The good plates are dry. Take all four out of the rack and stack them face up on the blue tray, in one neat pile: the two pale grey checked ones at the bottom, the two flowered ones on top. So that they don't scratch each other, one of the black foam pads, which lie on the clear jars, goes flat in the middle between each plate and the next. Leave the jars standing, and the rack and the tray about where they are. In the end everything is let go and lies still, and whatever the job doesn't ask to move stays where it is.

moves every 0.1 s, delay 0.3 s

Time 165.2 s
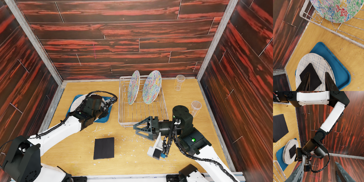C550 R493641316401514502486401495055 L449682378512561578555562444026

R487531506500510496500 L524492495497483492500
R486532505500511497500 L525491494497482491500
R486532505499511498500 L524490494497481491500
R487529504499511499500 L521492495498483492500
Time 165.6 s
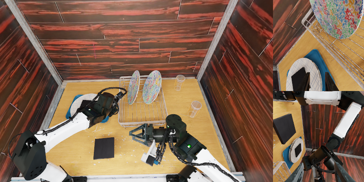C550 R489651314402518507481402495055 L462677378510560579569553451026

R488529504499511499500 L521492494498483492500
R487528502499511500500 L522493493499482492500
R488527501498510500500 L520493494499483494500
R490527500498510500500 L522492494500486494500
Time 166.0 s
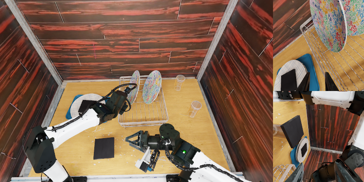C550 R485660312403522512477403498055 L474672378508560580582542460026

R491524500498509500500 L522491495501487494500
R491527497498508499500 L523490496502489494500
R493521500498507499500 L516493496502491496500
R494520499499507499500 L511501502501492499500
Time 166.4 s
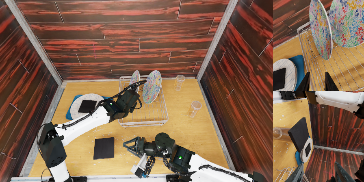C550 R482668309404523517476403501055 L486667377507559581590531470026

R495518499499506499500 L507506508501493501500
R495520497499505499500 L508509512501494501500
R496518498499504499500 L506510509501495502500
R497513500500504500500 L502507506501496503500
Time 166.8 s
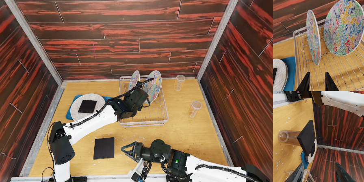C550 R480675306406527520473404505055 L495664378508556582595522477026

R497511500500503500500 L497504506501497504500
R498510499 L494504506501497504500
R498512497499501499500 L493506508501497505500
R498513496 L493508508501497505500
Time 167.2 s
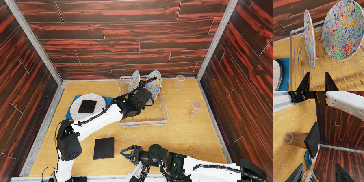C550 R479680304407529522472404506055 L499667381507556582596519479026

R498513496499500498500 L493508510501497505500
R498514496 L492508511501497505500
R499512498 L492505510501497505500
R500510499 L493503507501497505500
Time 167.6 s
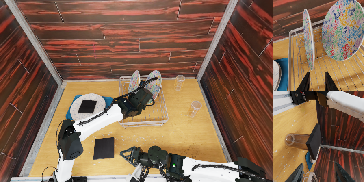C550 R478681303407529521471404507055 L499668381507556582596520479026

R500508500 L494501505501498504500
R500507500 L493501504501498504500
R499507500 L492502503501498505500
R499507500 L492502503501498505500
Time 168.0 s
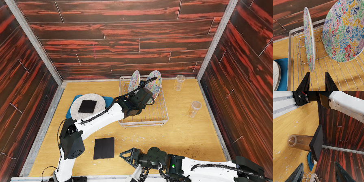C550 R478683302407530521470405507055 L499669383505557582596520480026

R500506500 L493502503501498505500
L494502503500499504500
L496503501500499503500
L497502500
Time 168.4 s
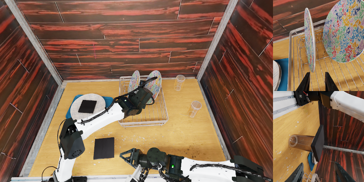C550 R478684302407531521470405507055 L499669383505556583596520481026

hold
hold
hold
hold
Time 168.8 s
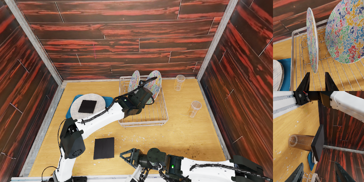C550 R478684302407530522471405507055 L497669384502556583596523482026

hold
R490499503501500502500 L501504506
R481497507501500505500 L502509512500502500500
R474502510501500504500 L502513519
R472502511501500504500 L503514523
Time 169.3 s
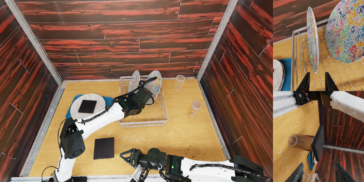C550 R478684302407530522471405507055 L497670384502556583596524482026

R477490509502501506500 L505509517501502498500
R475480508503500509500 L508506514501502497500
R476481508503500508500 L510501512501503495500
R477488508502500506500 L510500513501503495500
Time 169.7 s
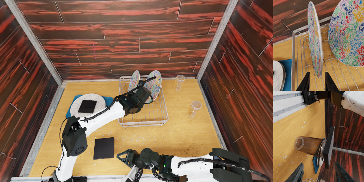C550 R473694304409536521465407509055 L495674389499557582595527483026

R482491507501500504500 L508501512501502495500
R485490506501500504500 L507501510501502496500
R486490505501500504500 L507501508500502496500
R486492505501500503500 L508500507500502496500
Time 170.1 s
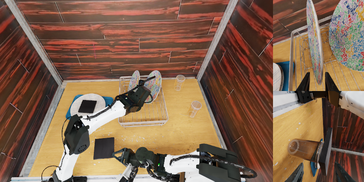C550 R467693305408533522468406508055 L495677392499556583595527483026

R486494505 L507500507501502496500
R486494505501500502500 L506501507500502496500
R487494505 L506502507500502496500
R489493504 L506502505500502496500
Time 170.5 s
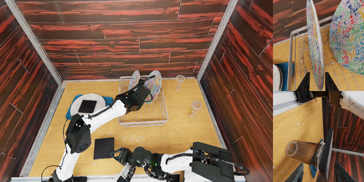C550 R465694306408533522468406508055 L495678394498556583595527483026

R492492503 L507501504500502496500
R493490503 L508499503500502496500
R493490503 L508499502500502496500
R493491503 L507498502500502496500
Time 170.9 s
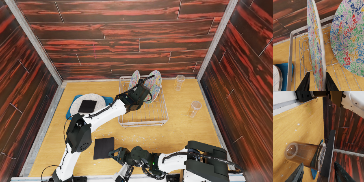C550 R463695307408534521467406508055 L495679396498556583595527484026

R493491502 L507499502500502497500
R495492502 L506498502501502497500
R498496501 L505498502
L503499501
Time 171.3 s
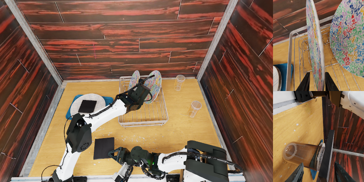C550 R462694307408533522468405508055 L496679396499557582595527483026

hold
hold
L499502499
L498502499
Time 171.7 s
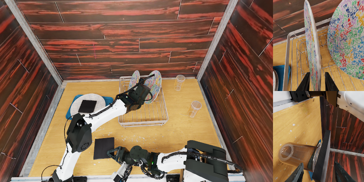C550 R461693307408531522470405507055 L497678396502556583595524482026

L498502499
L498503499
L498503499
L498502499
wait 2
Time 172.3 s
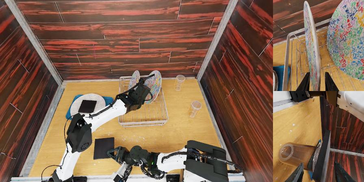C550 R461693307408531522470405507055 L497678396502556583595524482026

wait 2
L499498500
L499498500
L499498500
L500498500
L500497500
L500498500
R500500500500500499477 L500497500500500500474
R500500500500500499477 L500497500500500500474
R500500500499500499487 L500497500500500500492
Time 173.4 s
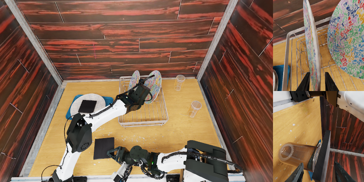C550 R461693307408531522470405507055 L497679396501556583595524482026

L498497500500500501495
L498497500500500501495
L498497500500500501495
R500497500499500499493 L498482503504499495495
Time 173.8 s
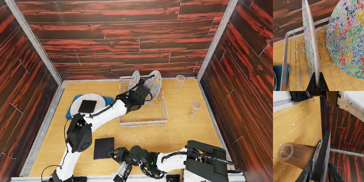C550 R461693307408532522469405507032 L497679396503556582596523481006

R500495500499500498493 L497467506508499489495
R500496500 L497466507508499489495
R500495500499500498492 L493452508511498485495
R499496500499500498492 L488438509514496482495
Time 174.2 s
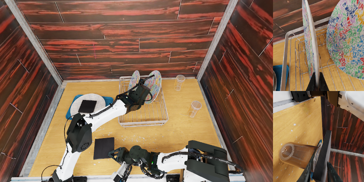C550 R461693307408533522468406508027 L497679396503557582596523481006

R499496500499500498495 L488437509515496482495
R497487500500500501481 L486430508515495484495
R496481501500500502482 L483424507515494486495
R500493500499501499489 L485426506515494487495
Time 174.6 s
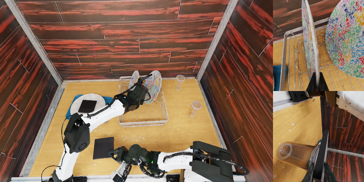C550 R461690307408534521467406508018 L496678396507557582596518480006

R502504500498501497489 L489416507518494488495
R501504500499501499489 L489422508518494489495
L490428509517494491495
R499498499 L492416508520494490495
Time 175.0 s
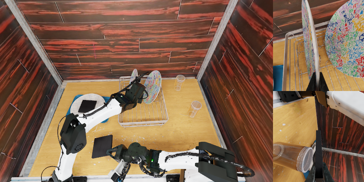C550 R459684308407531522470405507011 L495674396510556582597513479006

R499498499 L492417509520493490495
R499498499 L491419509520493490495
R499498499 L490426507519493490495
L492417506520493490495
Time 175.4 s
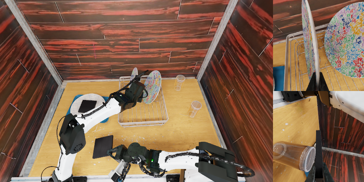C550 R460685308408532522468405507011 L496671396511555583597513479006

L492418506520493490495
L492419507520493490495
L490427506519492490495
L491428505519492490495
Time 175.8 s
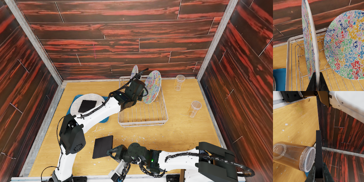C550 R460685308408532522469405508011 L496667396512553584597512478006

L490429505519492490495
R500502500 L490429505519492490495
R500503500 L497416502522495491495
R501503500 L497416502522495491495
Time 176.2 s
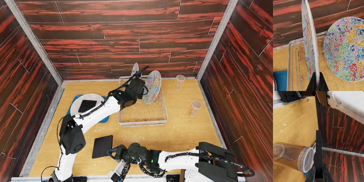C550 R459684308407531522470405507011 L497664397513551585597512478006

R501503500 L495417502521495491495
R501503500 L492423504520493490495
R501503500 L491429503518493489495
R501503500 L497416500521496490495
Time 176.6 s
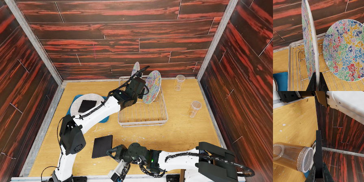C550 R459684308407531522470405507011 L498662396513550586596514477006

R501503500 L497416500521496490495
R501503500 L495421501520495490495
R501503500 L500420497520498490495
L506427495518500489495
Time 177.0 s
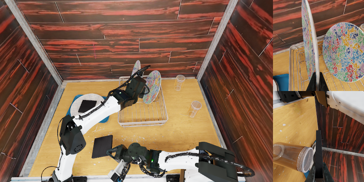C550 R459684308407531522470405507012 L499658396514547587596516476006

L500426497518506494496
L491423497518511499496
L476430501516513503496
L466439503514515506496
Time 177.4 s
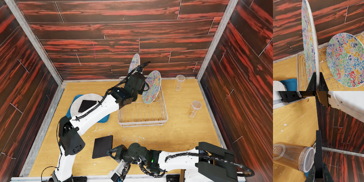C550 R460685308408531522470405508012 L497649397512541591595522478006

L468451506512512503496
L469463507512512505496
L474471505512514507496
L482475501511515506496
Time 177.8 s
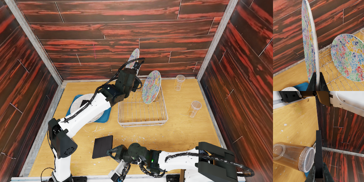C550 R460685308408531522470405508012 L489640396517539591588535469005

L482470501513515505496
L477464502516515505496
L479460501518514503496
L476459502520514502496
